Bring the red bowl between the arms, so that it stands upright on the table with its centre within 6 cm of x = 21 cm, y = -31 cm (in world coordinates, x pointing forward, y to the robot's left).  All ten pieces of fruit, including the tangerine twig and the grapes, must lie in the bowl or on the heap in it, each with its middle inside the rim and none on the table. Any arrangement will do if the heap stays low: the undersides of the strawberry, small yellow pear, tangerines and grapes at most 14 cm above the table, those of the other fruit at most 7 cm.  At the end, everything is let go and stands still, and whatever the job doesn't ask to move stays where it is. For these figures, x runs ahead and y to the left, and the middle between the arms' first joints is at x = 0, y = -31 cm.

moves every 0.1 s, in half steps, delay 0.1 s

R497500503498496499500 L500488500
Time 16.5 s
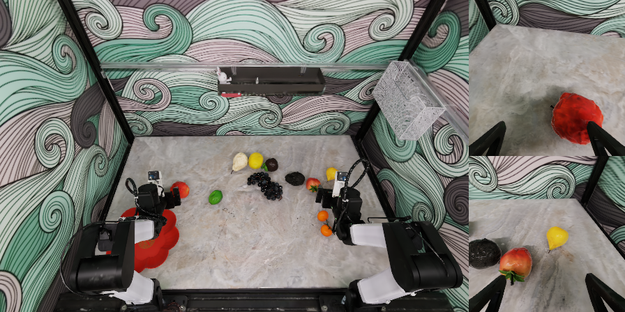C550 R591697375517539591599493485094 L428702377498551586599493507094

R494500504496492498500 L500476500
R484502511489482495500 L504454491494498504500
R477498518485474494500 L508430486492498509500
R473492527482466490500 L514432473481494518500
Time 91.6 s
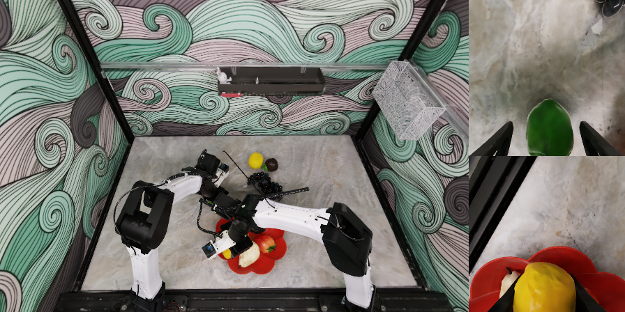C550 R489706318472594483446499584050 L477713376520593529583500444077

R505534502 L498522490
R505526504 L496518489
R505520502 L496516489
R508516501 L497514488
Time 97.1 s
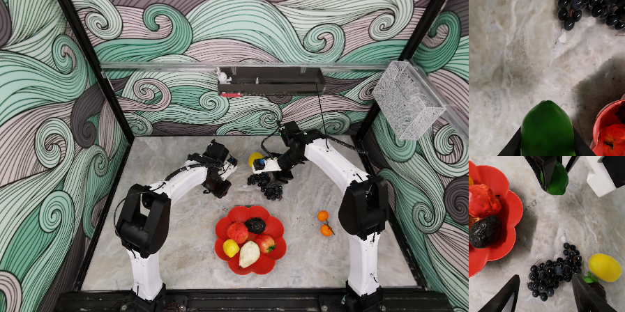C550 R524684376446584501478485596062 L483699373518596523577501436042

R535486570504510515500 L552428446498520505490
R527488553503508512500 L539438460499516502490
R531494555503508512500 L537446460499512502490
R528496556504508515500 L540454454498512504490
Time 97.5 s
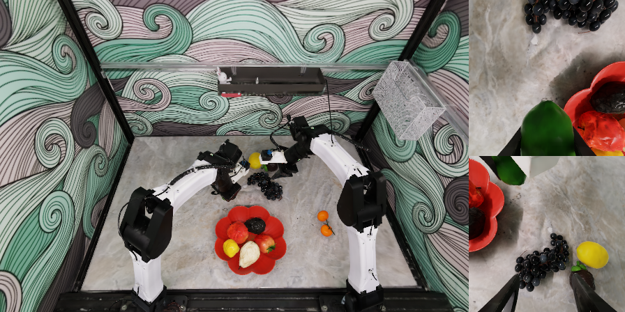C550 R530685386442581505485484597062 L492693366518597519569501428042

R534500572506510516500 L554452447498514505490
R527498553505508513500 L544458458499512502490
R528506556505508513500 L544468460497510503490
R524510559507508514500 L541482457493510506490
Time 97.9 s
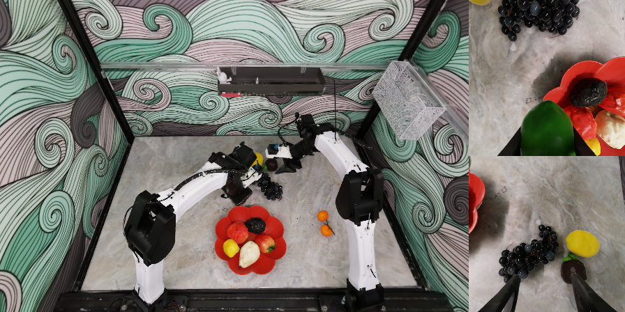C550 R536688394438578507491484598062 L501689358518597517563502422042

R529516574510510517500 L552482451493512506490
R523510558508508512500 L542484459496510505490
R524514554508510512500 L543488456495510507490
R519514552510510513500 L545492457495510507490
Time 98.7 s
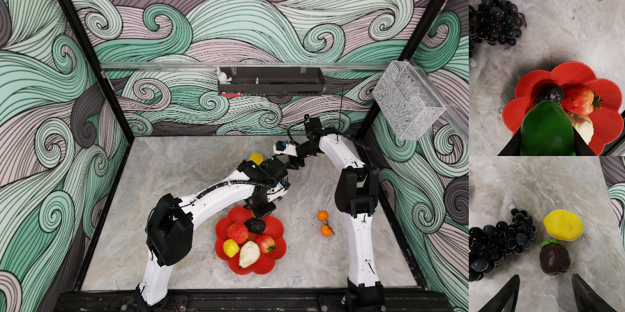C550 R543698408433572515501480598062 L518689345516598510550501414042

R503494523505506509500 L526496476496506505490
R503494523505506509500 L525498478496506505490
R505498518501506507500 L520498478497506503490
R506502516499506506500 L514494482
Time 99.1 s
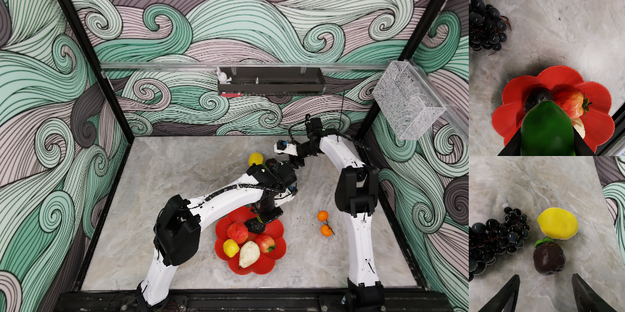C550 R544699410431571518502478598062 L523690341514599508547501412042

R505502513500504504500 L507492490499502502490
R503496512 L506490492
R501492512 L508492491499502502490
R503488512502504505500 L511494490497502503490
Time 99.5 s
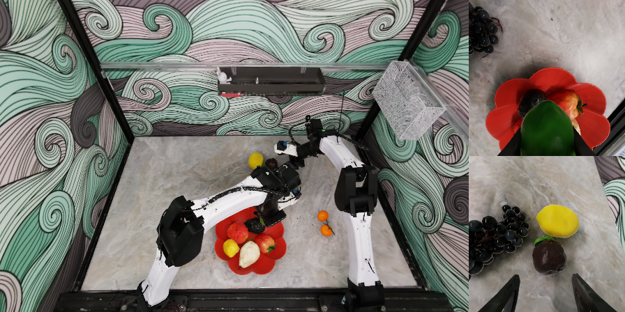C550 R544701410431571517503479598062 L525691339514599507545500411042

R503488512502504505500 L511494490497504503490
R503488512503504503500 L508494491
R503490512 L501490492
R503490512 L498488495
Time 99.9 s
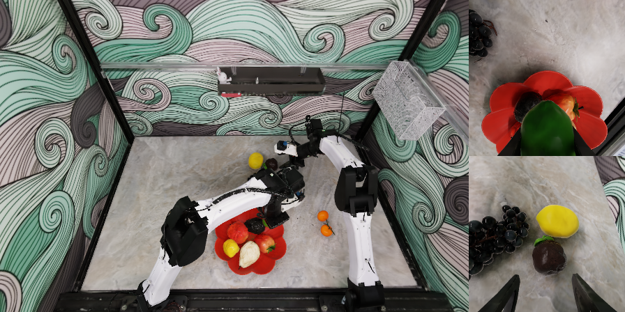C550 R544701410431570517503479598062 L527692338513599507544500410042

R503490512 L499488497
R502490510 L498488499
R504490511 L498488499
R502490510 L499488497
R502490510 L497490497
R502490510 L496490498
R502490510 L498490499
R502490510 L498490499
R502490510 L498490499
R502490510 L499488497
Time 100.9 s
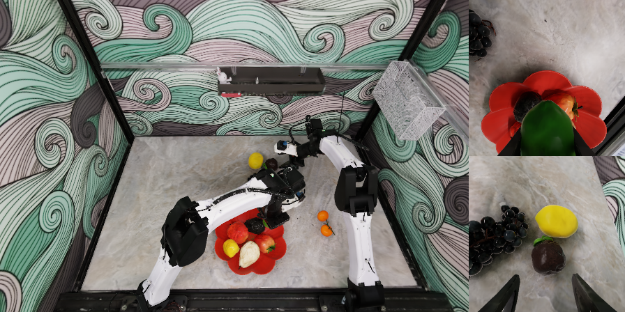C550 R544700411431570518504479598062 L527692338513599506544500410042

R503490508 L498488499
R503490508 L498490499
R501490507 L496494498
R501490507 L496494498
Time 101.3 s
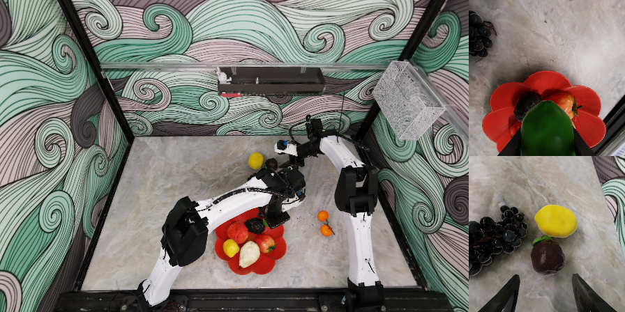C550 R544700411431570518505479598062 L527691338513599506544500410042

R501490507 L496494498
R501492507 L496494498
R501492507 L496494498
R501492507 L496494498
R502492505 L496494498
R502492505 L498494499
R500494504 L500494500
R500494504 L500496500
R500494504
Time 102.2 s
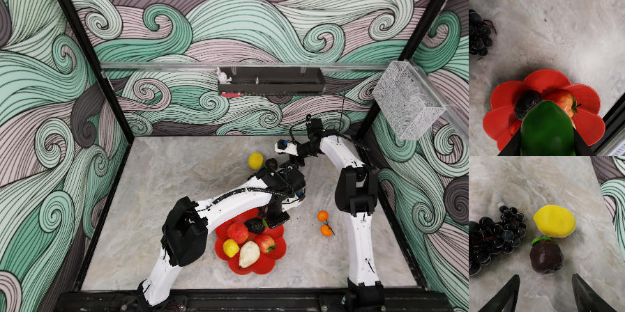C550 R544700411431570519505479598062 L527690338512599506544500410042

R500494504
R496502505501500503515 L500508500
R490510507501500503515 L502516501
R477530512501500503508 L504542502
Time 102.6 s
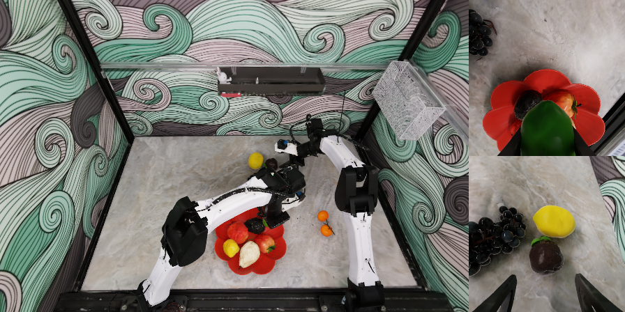C550 R544700411431570519505479598073 L527690338512599506544500410042

R468548512 L504560502
R469550511 L504562502
R467550505 L509556504
R466544503 L513546506
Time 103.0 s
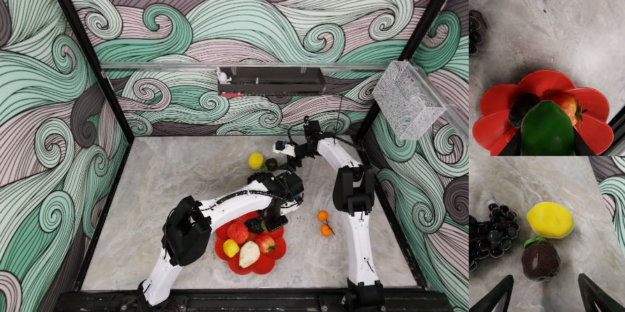C550 R542705414430569520506478597077 L526697337511599505544500410042

R471540502 L511544505
R476538500 L507540503
R481536498 L505536502
R486534498 L504532500
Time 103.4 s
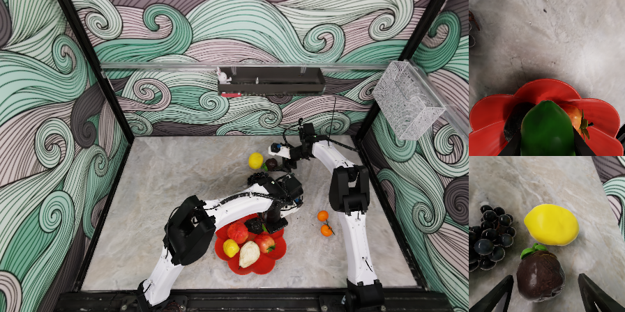C550 R538708415429568520506477597077 L528702338512599506544500410042

R486534498 L504530500
R484534497 L504532500
R484534497 L503532499
R486530496 L501528498
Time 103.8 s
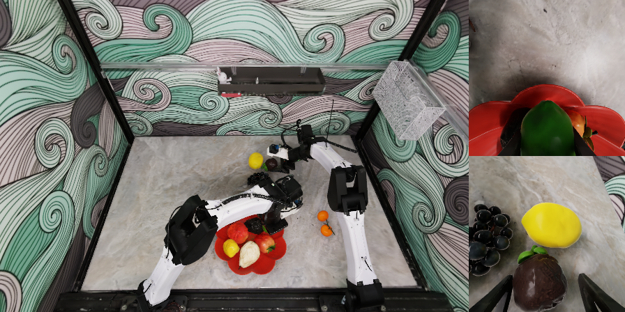C550 R537711416429567521506477597077 L528705338513599506544500410042

R489526495 L501522498
R493520495 L499516497
R495518496 L499516497
R493518495 L498516495
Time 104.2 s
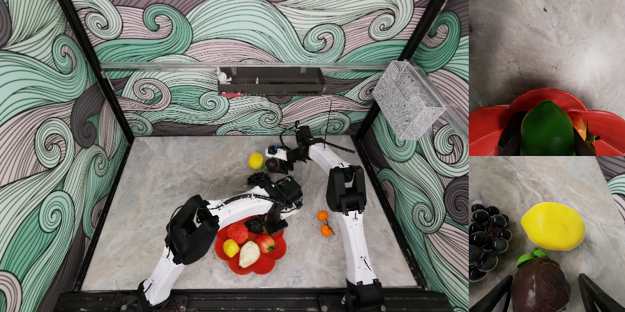C550 R536712416429567520506477597077 L529706339513599506544500410042

R494518493 L498516495
R494518493 L498516495
R494518493 L497514497
R494518493 L497514497
R494518493 L497514497
R494518493 L497514497
R494518493 L497514497
R494518493 L497512497
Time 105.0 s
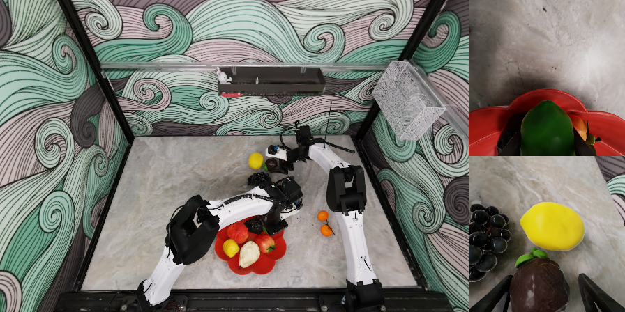C550 R536712416429567521506477597077 L528707338513599506544500410042

R494518493 L499508497
R494518493 L501504498
R494518493
R494518493
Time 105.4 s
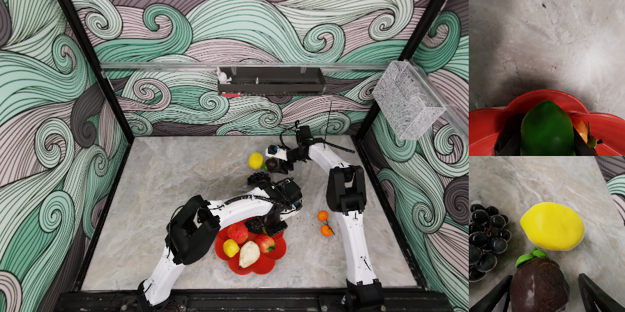C550 R536712416429567521506477597077 L528707338513599506544500410042

R496518494
R498516495
R502510496
R504506500
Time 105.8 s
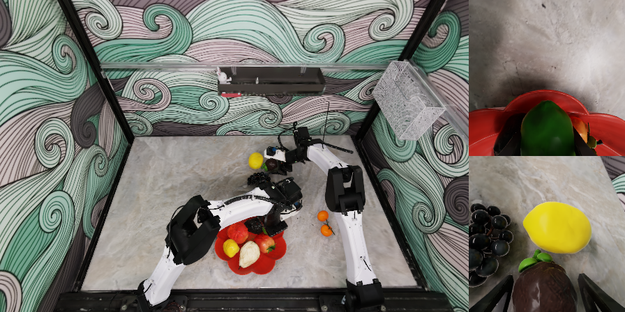C550 R535714415430568519506478597077 L528708338513599506544500410042

R504502502
hold
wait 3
R504500502501500498460 L500500500500500500514
R502500501501500498460 L500500500500500500513
